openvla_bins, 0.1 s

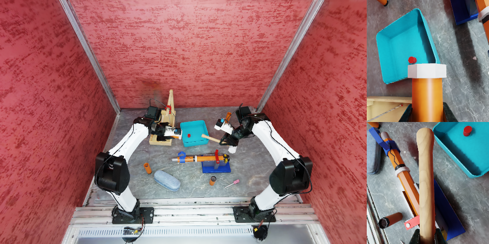R 211 111 804, -57 49 66, 44 -50 74, 15. L -62 77 856, 59 30 75, -14 95 -28, 28. Camera 888, 0 -64 -77

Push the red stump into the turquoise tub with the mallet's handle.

126 128 126 131 129 128 0 122 131 125 127 125 124 0
